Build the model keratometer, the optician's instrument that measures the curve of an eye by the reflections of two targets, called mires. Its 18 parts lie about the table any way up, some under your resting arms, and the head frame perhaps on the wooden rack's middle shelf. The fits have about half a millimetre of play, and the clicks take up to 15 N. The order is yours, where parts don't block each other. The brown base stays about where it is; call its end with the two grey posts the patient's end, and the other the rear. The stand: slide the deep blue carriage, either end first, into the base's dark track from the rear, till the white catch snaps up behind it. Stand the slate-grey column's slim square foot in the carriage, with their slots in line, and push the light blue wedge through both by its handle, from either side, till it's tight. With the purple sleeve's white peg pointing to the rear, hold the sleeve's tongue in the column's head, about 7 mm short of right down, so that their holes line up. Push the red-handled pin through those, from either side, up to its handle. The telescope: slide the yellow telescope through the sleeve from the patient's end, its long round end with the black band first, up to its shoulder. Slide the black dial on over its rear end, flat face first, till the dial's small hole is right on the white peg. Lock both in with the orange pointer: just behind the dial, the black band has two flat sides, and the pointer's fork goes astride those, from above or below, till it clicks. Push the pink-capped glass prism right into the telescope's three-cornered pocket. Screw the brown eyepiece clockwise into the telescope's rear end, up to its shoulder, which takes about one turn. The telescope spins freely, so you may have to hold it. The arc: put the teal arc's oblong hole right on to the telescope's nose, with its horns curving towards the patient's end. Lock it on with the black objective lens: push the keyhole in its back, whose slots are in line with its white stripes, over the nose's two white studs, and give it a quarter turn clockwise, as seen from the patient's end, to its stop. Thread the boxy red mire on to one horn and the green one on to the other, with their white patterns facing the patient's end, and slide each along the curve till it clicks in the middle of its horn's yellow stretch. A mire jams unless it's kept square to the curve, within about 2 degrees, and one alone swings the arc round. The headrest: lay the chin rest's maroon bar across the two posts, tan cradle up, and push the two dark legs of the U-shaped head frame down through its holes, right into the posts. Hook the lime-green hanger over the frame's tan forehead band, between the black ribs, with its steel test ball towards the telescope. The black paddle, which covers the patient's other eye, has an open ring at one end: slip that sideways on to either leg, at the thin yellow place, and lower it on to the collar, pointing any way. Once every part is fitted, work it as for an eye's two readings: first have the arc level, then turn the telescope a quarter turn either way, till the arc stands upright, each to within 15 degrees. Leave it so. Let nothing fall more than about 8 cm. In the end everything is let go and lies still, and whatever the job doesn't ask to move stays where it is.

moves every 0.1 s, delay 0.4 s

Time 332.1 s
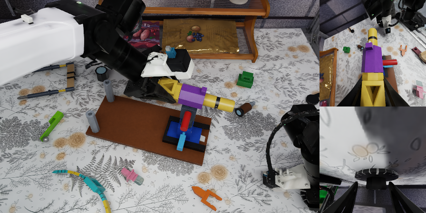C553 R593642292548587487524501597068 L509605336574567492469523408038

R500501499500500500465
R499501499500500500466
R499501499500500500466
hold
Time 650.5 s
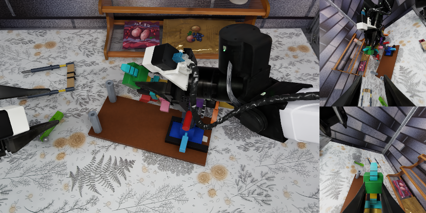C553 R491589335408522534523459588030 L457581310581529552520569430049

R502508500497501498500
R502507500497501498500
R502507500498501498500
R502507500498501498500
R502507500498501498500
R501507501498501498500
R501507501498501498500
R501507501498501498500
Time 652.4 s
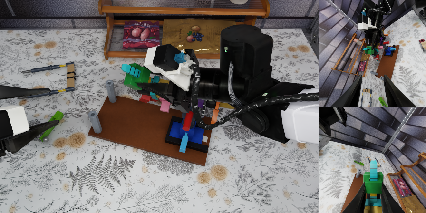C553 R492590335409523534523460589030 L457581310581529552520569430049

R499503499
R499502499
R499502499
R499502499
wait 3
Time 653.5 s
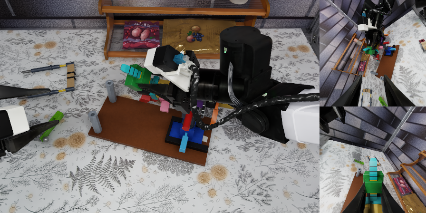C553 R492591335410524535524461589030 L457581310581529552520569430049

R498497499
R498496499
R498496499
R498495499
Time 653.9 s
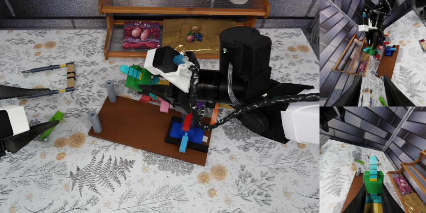C553 R492592335410526535524461589030 L457581310581529552520569430049

R499498499502498503500
R501500500504497504500
R502503501505496505500
R502501501504497504500
R500500500503498503500
hold
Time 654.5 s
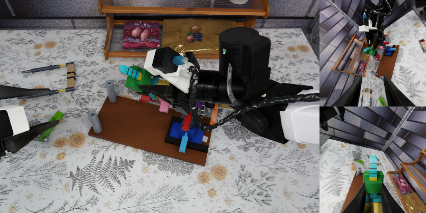C553 R492593335410525535524461589030 L457581310581529552520569430049

R499502500
R499502500
R499503500
R499503500
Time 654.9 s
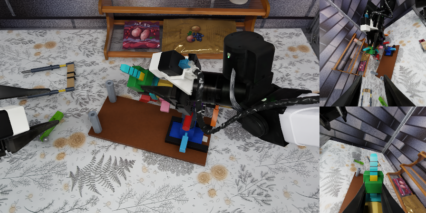C553 R493593335409521534523459588030 L457581310581529552520569430049

R499503500
R499503500
R499503500
R499503500
R499503500
R499503500
R499503500
R499503500
R499503500
R498503500
R499503500
R499503500
R497499499500499500500
R496496498499500499500
R496495498
R496495499
R498494500
R498494500
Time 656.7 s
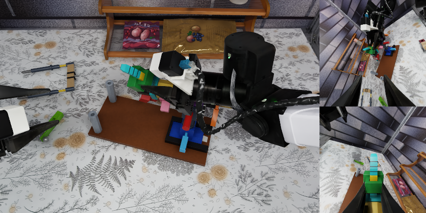C553 R493593335408521534523459588030 L457581310581529552520569430049

R498494499
R498494499
R498494499
R498494499
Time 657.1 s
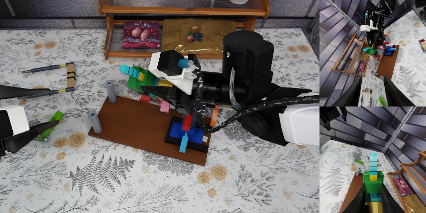C553 R493593335409522534523460589030 L457581310581529552520569430049

R498494499
R498494499
R498494499
R498494499
R498494499
R498494499
R498494499
R498494499
R498493499
R498493499
R499496500502498503500
R501498500503497505500
R501503500502497504500
R501508500500498503500
R500509501
R499509501499500499500
R497509500498501496500
R495504500498501496500
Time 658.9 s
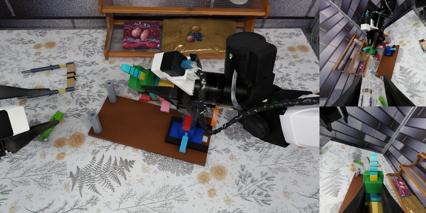C553 R493592335408520533523459588030 L457581310581529552520569430049

R493498499499501495500
R496497500500502496500
R497496500
R498495499
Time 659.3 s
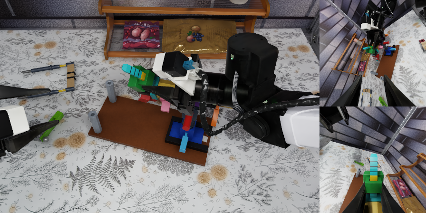C553 R493592335408519533523459588030 L457581310581529552520569430049

R498494499
R498494499
R498494499
R498494499
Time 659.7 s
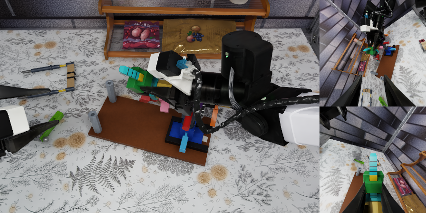C553 R493593335409523534523459588030 L457581310581529552520569430049

R498494499
R498494499
R498494499
R498494499
R498494499
R498494499
R498494499
R498494499
R498494499
R498494499
R498494499
R498494499
R498494499
R500496499502498503500
R501498500503497505500
R502503500502497504500
R501507500500498503500
R500509501
R498509500498500499500
R496509499497501496500
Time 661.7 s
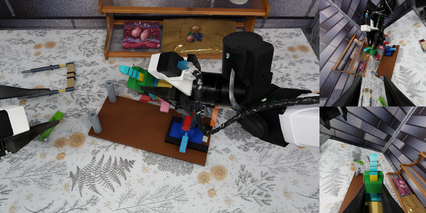C553 R493593335409522534523458588030 L457581310581529552520569430049

R494504499498501495500
R493498498499501495500
R495496499500501496500
R497495499
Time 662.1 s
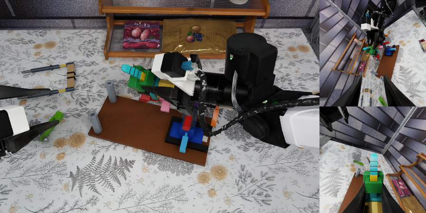C553 R493592335408519534523458588030 L457581310581529552520569430049

R497494498
R498494498
R498494498
R498494498
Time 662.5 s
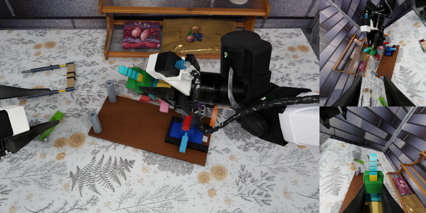C553 R493593335409524535523458588030 L457581310581529552520569430049

R498494498
R498494498
R498494498
R498494499
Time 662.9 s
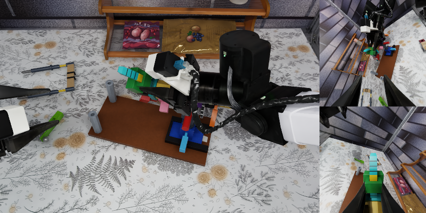C553 R492594335410525535522458588030 L457581310581529552520569430049

R498494499
R498494499
R499494499
R499494499
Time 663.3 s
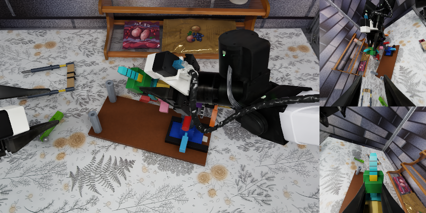C553 R492594335410526535523458588030 L457581310581529552520569430049

R499494500
R499494500
R499495500
R499495499
R499496499
R499496499
R499496499
R499496499
R499496499
R499496500
R499496500
R499496500
R499496500
R499496500
R499496500
R499496500
R499497500
R499497500
R500498501503500503500
R502499502505500504500
R503503502504500503500
R503507502502500502500
R503507503
R502506503500502499500
R500506502499503497500
